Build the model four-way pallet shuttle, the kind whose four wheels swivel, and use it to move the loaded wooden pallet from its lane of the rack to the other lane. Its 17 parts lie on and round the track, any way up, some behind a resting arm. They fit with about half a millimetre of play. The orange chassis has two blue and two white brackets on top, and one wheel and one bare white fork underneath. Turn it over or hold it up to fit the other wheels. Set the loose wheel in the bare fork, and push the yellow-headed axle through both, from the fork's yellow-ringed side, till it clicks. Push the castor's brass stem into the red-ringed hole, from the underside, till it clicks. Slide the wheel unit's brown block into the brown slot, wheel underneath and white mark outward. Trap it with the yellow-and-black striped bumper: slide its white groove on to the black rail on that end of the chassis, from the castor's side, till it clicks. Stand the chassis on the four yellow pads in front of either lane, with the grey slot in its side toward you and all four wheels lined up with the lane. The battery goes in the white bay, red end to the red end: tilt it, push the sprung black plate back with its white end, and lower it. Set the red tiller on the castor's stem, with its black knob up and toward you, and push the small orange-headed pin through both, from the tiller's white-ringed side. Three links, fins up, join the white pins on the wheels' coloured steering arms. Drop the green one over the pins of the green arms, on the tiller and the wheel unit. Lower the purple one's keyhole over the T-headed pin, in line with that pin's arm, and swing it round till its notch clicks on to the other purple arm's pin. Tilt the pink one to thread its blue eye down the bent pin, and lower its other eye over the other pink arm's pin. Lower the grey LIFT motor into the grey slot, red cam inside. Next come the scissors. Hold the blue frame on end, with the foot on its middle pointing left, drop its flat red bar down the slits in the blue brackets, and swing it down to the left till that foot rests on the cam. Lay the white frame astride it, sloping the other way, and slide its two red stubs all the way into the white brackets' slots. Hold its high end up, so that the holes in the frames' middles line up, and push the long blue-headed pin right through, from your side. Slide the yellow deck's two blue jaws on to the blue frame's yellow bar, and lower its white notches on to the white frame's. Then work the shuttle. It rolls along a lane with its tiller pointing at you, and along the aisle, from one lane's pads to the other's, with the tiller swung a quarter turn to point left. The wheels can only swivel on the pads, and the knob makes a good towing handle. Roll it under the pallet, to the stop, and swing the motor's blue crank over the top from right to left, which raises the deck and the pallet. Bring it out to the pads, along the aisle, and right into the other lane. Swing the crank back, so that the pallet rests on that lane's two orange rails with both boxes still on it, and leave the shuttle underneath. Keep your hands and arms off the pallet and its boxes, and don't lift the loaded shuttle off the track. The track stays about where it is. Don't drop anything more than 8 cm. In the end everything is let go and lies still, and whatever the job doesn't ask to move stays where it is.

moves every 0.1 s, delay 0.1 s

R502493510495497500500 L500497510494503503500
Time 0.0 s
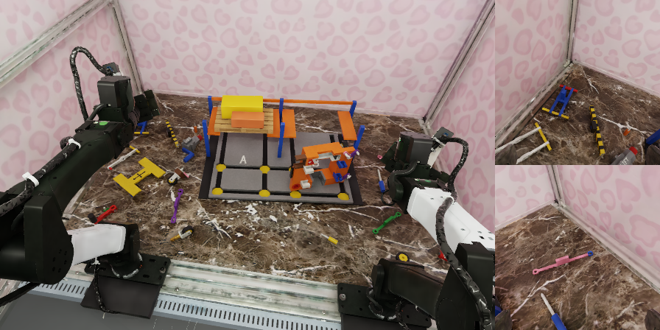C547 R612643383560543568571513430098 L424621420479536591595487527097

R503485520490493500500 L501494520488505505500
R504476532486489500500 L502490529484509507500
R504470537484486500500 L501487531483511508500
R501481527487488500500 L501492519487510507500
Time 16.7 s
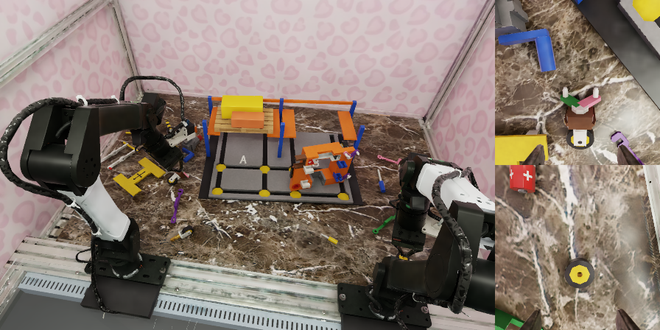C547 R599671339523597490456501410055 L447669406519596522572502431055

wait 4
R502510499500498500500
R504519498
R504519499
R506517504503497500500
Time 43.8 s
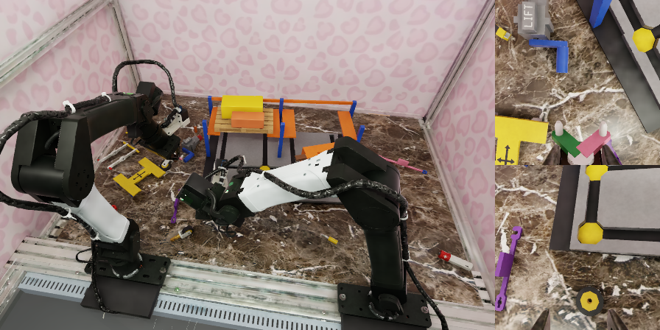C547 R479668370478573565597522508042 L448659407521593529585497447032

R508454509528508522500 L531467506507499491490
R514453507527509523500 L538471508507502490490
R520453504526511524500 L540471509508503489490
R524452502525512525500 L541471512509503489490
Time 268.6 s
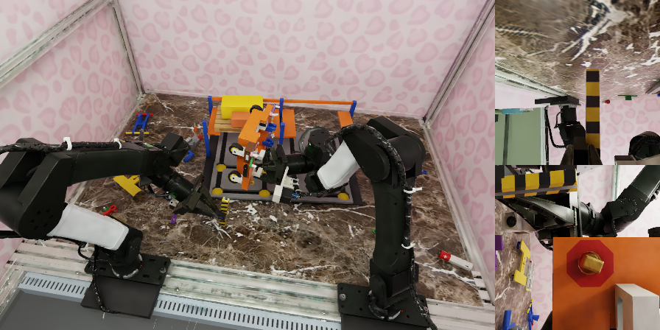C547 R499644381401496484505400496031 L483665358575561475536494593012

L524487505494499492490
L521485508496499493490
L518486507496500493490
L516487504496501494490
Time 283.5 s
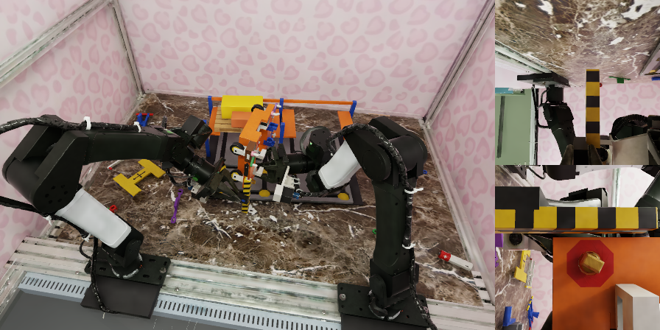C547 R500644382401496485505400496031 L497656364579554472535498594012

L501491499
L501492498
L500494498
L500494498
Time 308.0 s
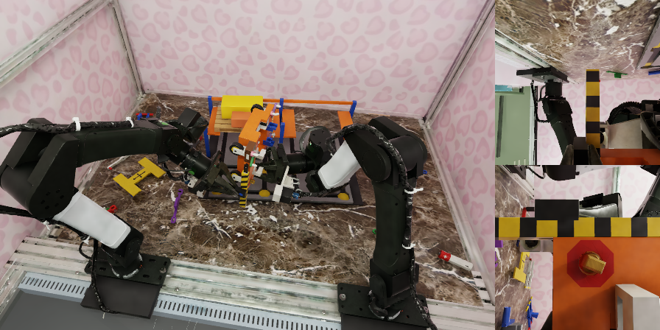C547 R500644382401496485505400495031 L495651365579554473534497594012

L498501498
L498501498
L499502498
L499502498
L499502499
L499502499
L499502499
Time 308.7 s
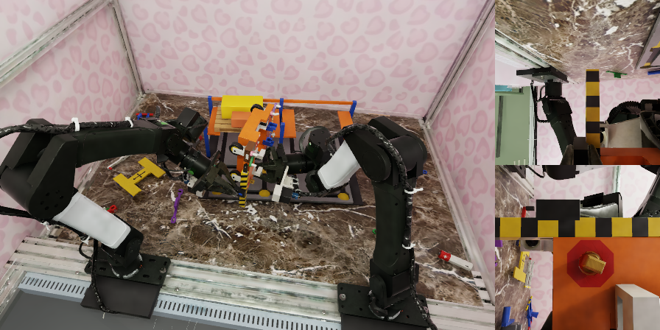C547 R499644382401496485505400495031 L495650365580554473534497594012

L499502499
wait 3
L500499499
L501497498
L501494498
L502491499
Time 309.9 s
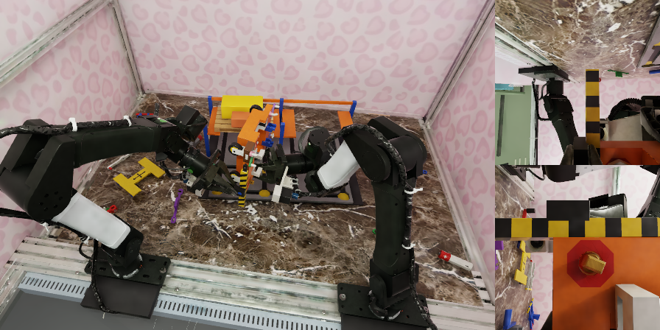C547 R499644382401496485505400497031 L495649365579554472535497594012

L502485500
L502484500
L502485500
L502485500
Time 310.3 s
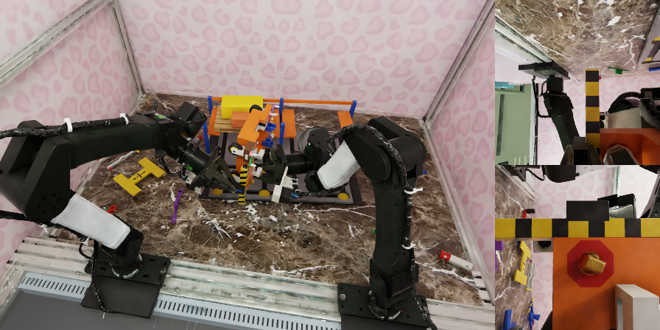C547 R499644381401496484505400497031 L495646365579555472535498594012

L502484500
L503483500
L503484500
L502484500
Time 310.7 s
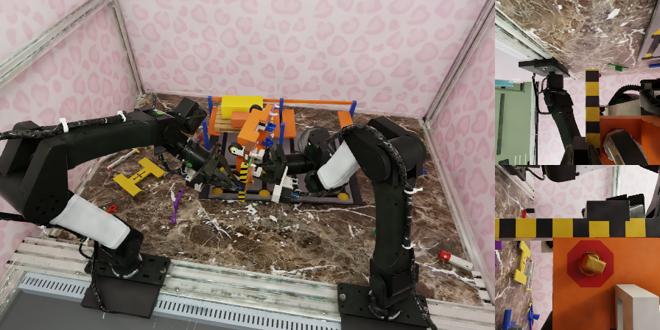C547 R499644382401496485505400496031 L495643365579554472535497594012

L502485500
L502485500
L502486500
L502486500
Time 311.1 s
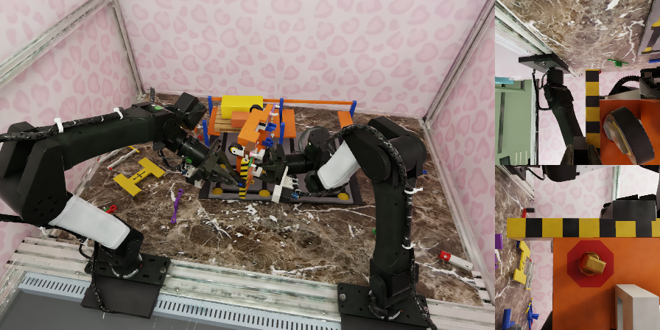C547 R499644382401496485505400496031 L495639365579554472535497594012

L502486500
L501486500
L501486500
L501486499
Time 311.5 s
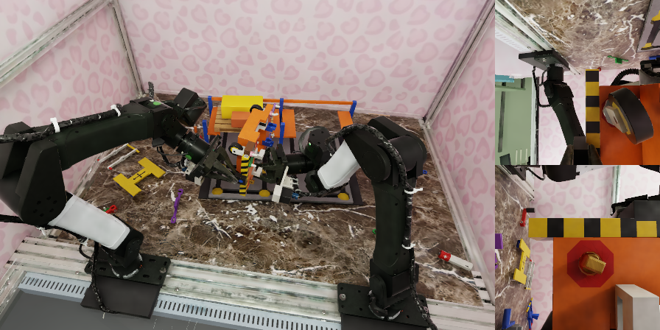C547 R499644382401496485505400496031 L495637365579554472535497594012

L501488500
L501489500
L501490500
L501490500
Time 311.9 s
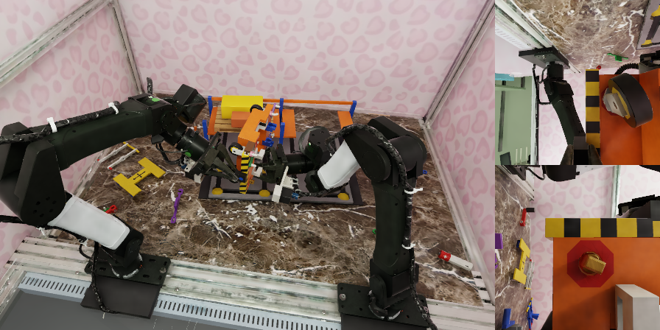C547 R499644382401496485505400496031 L496634365579554472535497594012

L501492500
L501494500
L501495500
L501495500
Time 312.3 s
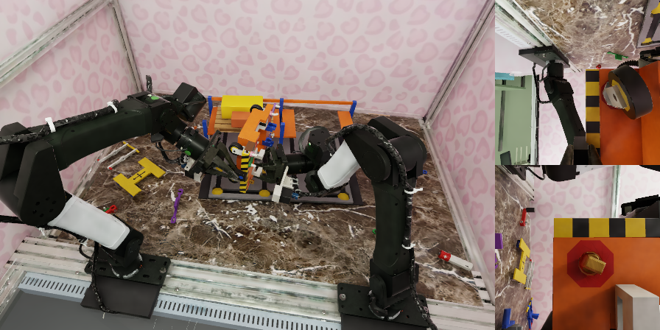C547 R499644382401496485505400496031 L496633364579554472535497594012

L501497500
L501499501
hold
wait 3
L500499501500499500514
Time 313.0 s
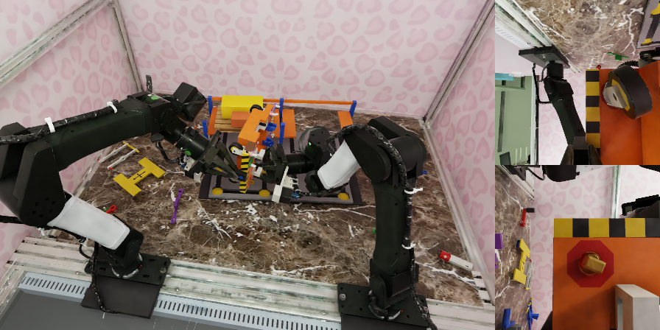C547 R499644382401496485505400496031 L496633364579554472535497594012

L500499501500499500508
L500499501500500500506
L501504502
L499510501497499503500
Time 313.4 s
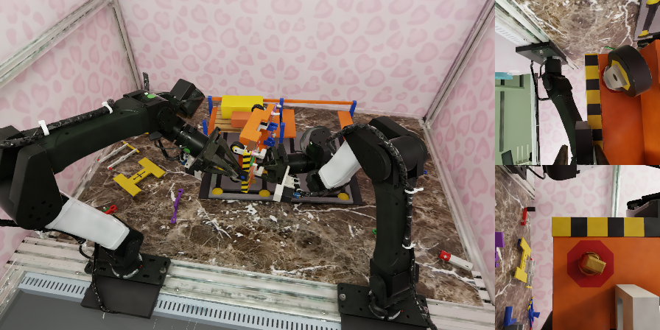C547 R500644382401496485505400496031 L496630365581553474535493594020

L499511500496499503500
L499510500497499503500
L491505503498499503500
L484501505499499503500
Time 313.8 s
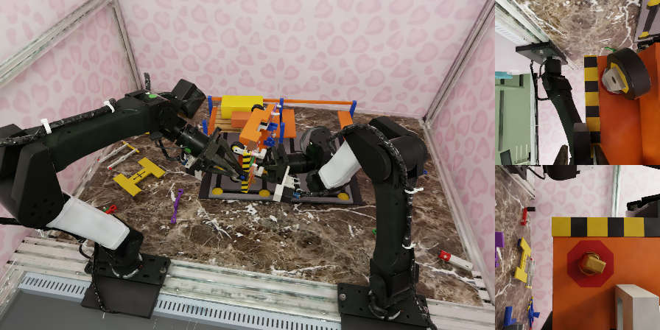C547 R500645382401496485505400496031 L496631365581553473534495594020

L483499504
L478489505
L474482504
L478485501
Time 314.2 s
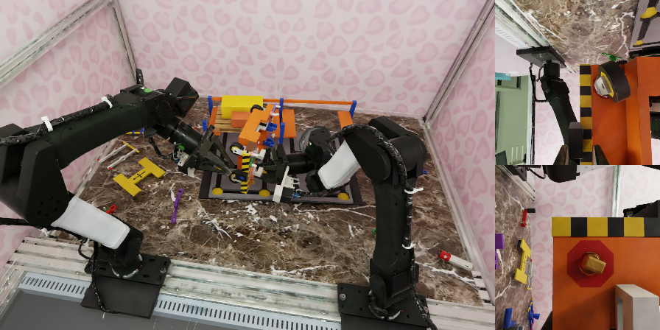C547 R500645382401496484505400496031 L491631368580555475532496595020

L486492494499504500500
L494498489498505500500
L497498492498503500500
L498497495
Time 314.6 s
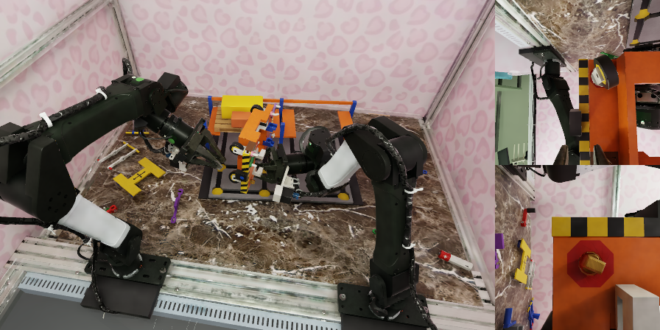C547 R500645382401496485505400496031 L487628369580555475532497595020

L498496496
L499496497
L500498498
hold
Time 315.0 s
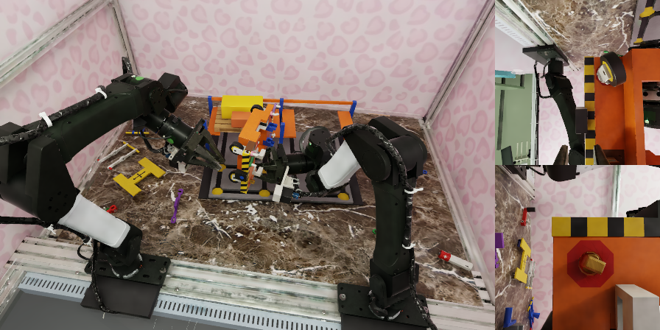C547 R500645382401496485505400496031 L487628368579554473534497594020

hold
hold
R500486500 L495503506508501501500
R500474500 L490506512516503502500
R501460502499501499490 L487508515521504503500
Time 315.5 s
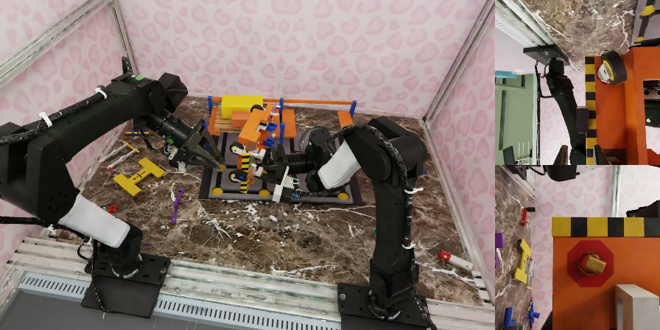C547 R500644382401496485504400497031 L486628368579555473535495594020

R502447504498501499490 L484509517523504504500
R501447505 L485508515521504505500
R503455510491504497490 L483509516524505506500
R505466513483507494490 L481510518526506507500
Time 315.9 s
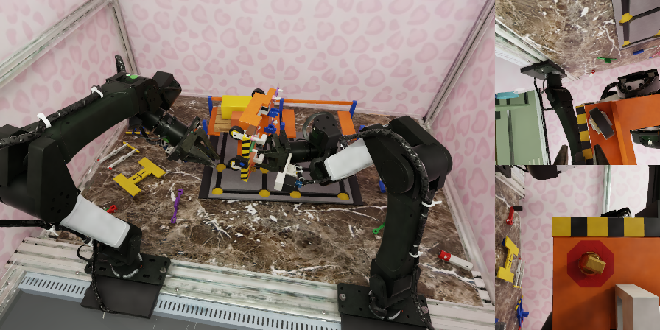C547 R500631382401496486504400496031 L483629372578559480539479590020

R508473513476509492490 L478510520528506508500
R509475513475510491490 L477511521529507510500
R512478511474510490490 L476511521529508511500
R513481508474510490490 L475511521529509512500
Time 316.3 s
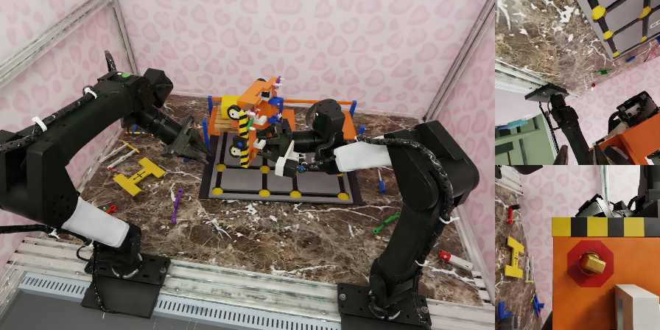C547 R502625385400502494497401516031 L478631377574567490546462580020

R515484502474510490490 L473510522529509513500
R516485497475509490490 L472510522529510514500
R517484491476509490490 L471509521529510515500
R519482488477508491490 L470509521529511516500
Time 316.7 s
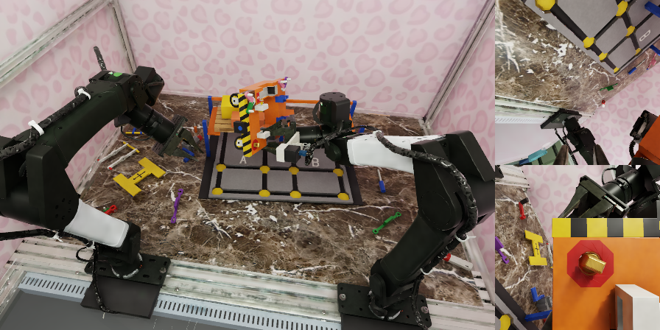C547 R506625386401514505490410542031 L471633381567574500556449565020

R520482482478507491490 L469508521528511517500
R521482478478507491490 L468508522527511518500
R522483472477506491490 L467508521526512519500
R523484467477506491490 L466508521525512520500
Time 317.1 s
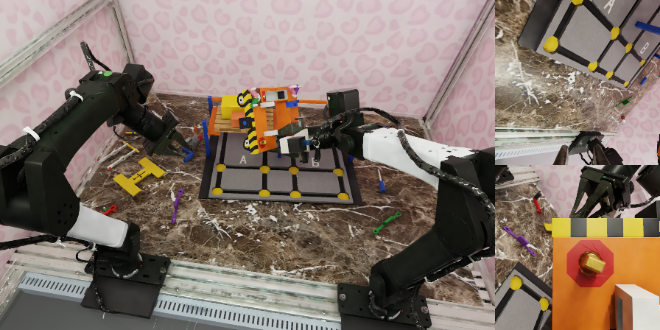C547 R512624383405528512485424563031 L464634386559580511568444547020

R524484462477506492490 L464507520524512521500
R524485457477506492490 L464506519524513522500
R524487455477505492490 L462506518523513523500
R524488454477505492490 L462505517522513524500
